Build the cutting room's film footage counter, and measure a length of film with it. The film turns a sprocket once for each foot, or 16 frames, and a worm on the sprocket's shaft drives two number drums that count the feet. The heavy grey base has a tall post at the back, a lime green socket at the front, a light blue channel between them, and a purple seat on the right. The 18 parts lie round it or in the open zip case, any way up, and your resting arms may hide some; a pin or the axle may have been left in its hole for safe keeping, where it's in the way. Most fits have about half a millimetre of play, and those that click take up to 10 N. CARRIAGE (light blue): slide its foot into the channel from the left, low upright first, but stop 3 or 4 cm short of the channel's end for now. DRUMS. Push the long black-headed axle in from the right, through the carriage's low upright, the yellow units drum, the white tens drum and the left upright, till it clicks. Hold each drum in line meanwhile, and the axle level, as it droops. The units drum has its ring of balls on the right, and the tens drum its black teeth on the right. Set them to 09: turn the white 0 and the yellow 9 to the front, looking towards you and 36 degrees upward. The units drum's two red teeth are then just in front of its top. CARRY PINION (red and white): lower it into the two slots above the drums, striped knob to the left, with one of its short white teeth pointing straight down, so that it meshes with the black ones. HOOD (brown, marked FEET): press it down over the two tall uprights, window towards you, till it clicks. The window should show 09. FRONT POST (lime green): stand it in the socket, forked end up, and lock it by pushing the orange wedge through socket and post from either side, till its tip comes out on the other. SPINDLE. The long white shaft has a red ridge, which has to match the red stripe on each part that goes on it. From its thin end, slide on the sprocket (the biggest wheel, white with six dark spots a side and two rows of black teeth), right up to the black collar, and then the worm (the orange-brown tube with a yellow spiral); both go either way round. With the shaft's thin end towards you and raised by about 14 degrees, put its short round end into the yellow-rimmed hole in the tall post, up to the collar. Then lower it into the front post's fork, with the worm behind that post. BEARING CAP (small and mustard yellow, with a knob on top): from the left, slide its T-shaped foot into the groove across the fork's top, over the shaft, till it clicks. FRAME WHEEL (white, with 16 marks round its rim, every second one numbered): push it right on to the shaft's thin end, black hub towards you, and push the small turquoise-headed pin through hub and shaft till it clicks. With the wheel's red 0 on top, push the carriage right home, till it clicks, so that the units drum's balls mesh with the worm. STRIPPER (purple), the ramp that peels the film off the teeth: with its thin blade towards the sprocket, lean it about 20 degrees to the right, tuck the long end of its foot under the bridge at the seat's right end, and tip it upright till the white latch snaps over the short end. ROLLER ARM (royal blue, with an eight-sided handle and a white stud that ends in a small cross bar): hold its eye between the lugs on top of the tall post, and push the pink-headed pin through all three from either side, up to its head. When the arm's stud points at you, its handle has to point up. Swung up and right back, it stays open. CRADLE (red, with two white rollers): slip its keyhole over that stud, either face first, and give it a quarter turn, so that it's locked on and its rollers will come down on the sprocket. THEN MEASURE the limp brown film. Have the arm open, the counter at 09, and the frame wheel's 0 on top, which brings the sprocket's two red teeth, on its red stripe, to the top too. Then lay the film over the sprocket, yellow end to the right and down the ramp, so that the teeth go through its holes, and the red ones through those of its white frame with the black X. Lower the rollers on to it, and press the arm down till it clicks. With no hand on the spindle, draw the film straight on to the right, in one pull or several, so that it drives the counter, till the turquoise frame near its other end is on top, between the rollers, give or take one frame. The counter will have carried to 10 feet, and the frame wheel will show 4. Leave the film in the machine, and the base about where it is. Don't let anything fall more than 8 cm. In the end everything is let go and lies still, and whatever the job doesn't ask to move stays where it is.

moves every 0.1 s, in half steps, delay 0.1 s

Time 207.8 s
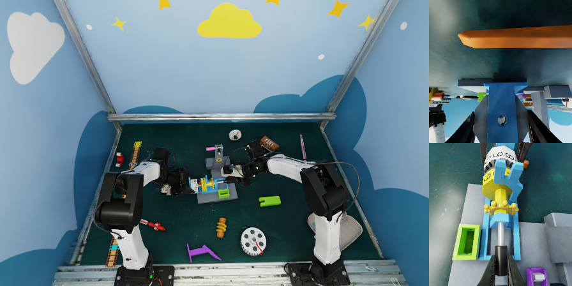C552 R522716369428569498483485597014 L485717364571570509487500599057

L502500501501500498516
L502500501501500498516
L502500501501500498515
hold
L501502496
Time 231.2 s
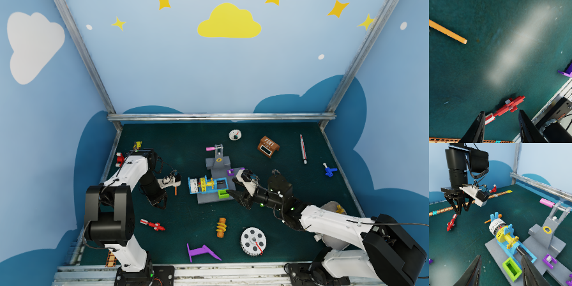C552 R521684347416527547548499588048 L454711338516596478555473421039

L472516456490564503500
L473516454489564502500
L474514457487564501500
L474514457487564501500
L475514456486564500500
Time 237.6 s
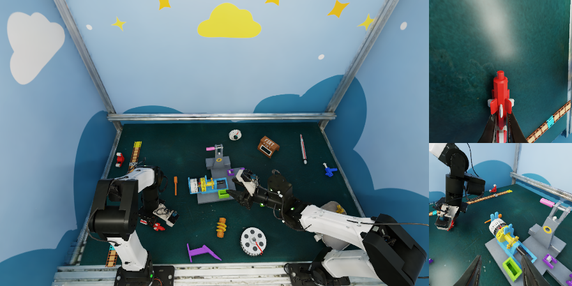C552 R521684347416527547549499587048 L445725324492592462465462414012

R499488519511536512500 L506440485494492501490
R496498512508538513500 L510428485497484500490
R498512506506538512500 L524422500502478501490
R499514504505536511500 L538422512506472502490
R504508508505532511500 L542432517506474502490
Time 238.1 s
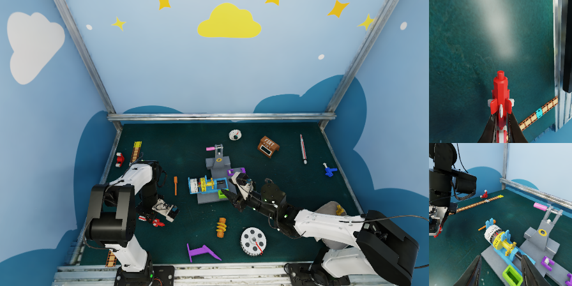C552 R516684346424521561562496579048 L447715326494593465473465411012

R506506509505530511500 L552438524509476501490
R505506506504530512500 L556440528509476501490
R502512501505528511500 L561440538512476501490
R508508503503524510500 L545458522506480499490
R509508504503524510500 L545464522503480500490
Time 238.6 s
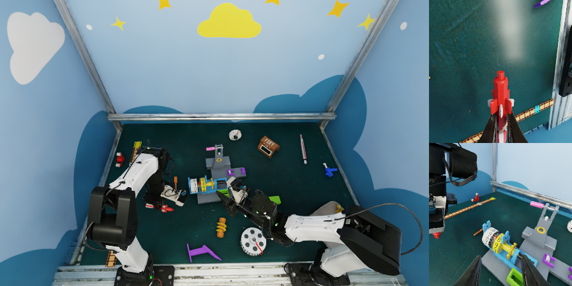C552 R513687346431517571571496570048 L456704336497597476483476404012

R508506503503526510500 L550470526502478501490
R500514497503526510500 L562462544506478502490
R502510501501522508500 L551472531506482499490
R502502504503524510500 L549474532507480500490
R498492506505526513500 L550476533506480502490
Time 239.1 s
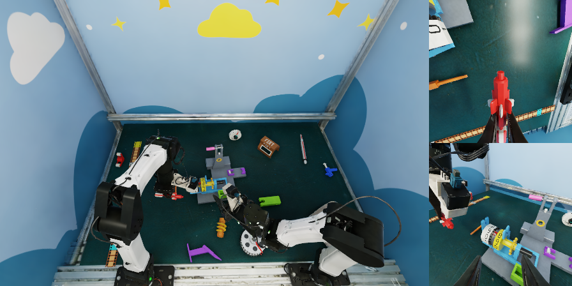C552 R511691344439516578578496562048 L464699343498598481494481402012

R490496500505528513500 L564472552512478501490
R498500503505522511500 L551480538509484501490
R500500503505524511500 L548484539510482500490
R499502502505528511500 L552486544511482498490
R490506498505530511500 L564484562516482499490
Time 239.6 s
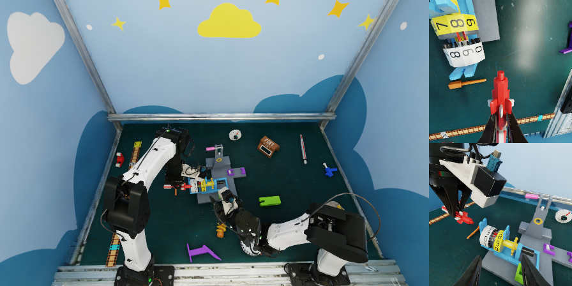C552 R507693343448512585585496553048 L473695353499599488503488401012

R494506498505524511500 L555488551516486499490
R494510498505528511500 L551496546516486499490
R492512497505530511500 L544504541516486499490
R486512492505528511500 L545504547518486498490
R490514493504526508500 L537510541516490499490
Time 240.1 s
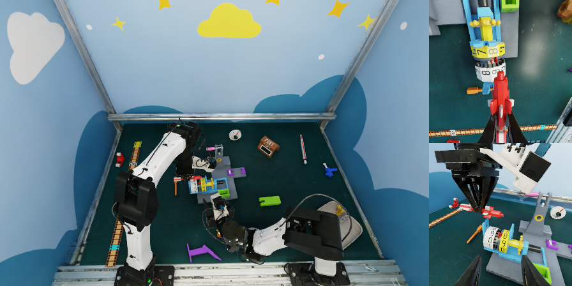C552 R501696340458508590591497542048 L482694360500600495511495401012

R495512497504526508500 L527512531516492499490
R497510498504524508500 L520514527513494499490
R501510498504518505500 L517514522513496499490
R506508499502514504500 L514518512507498500490
R507506500500512503500 L511520505
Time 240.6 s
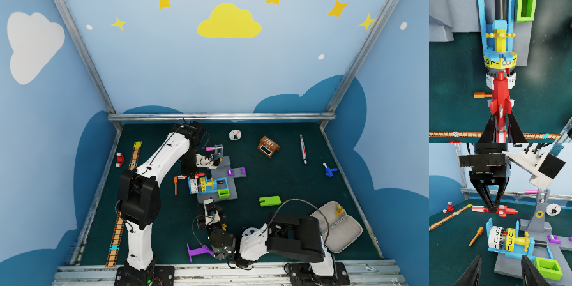C552 R497698339467504594594499533048 L484696363500600499514499401012

R504506501502510501500 L509520504
R501508498502508501500 L509520504503500502490
R503512500501508498500 L509516504
R504510501 L511510508
R507508500 L510508507
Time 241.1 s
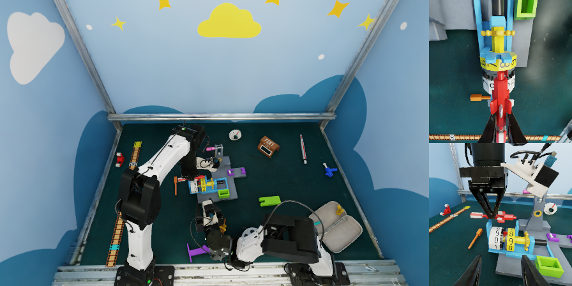C552 R496698338471503596596501529048 L484699362499600498515498401012

R509508501 L511506508
R507510500 L510504507
R507510500 L510504507
R506508502 L511504505
R504504501 L509504504
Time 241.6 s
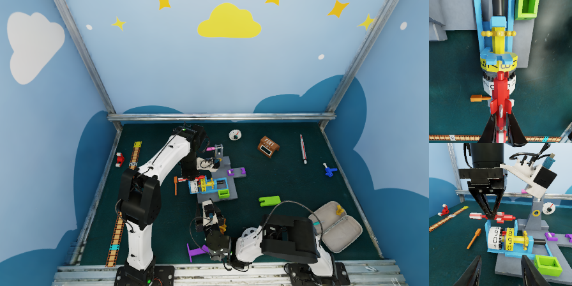C552 R497699339472503596596500528048 L485700363499600499515499401012

R504502501 L507502505
L502500504
hold
R503504500
R503504500
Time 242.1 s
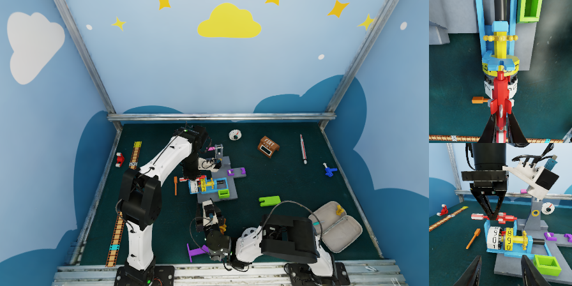C552 R497699339473503596596500528048 L485700363499600500515500401012

R503504500
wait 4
L502502501500500497490
L502506504498498496490
L502512504
L503516502
L504520501
L503522500
